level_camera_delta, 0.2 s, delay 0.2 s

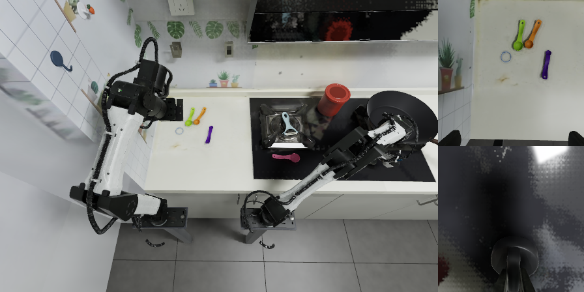R 564 856 401, 2 100 3, -43 3 -90, 10. L -190 583 445, 2 88 48, 100 -2 0, 94. Camera 887, -2 88 48, 100 2 0

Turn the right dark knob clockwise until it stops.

R501499499510582511495 L500500500
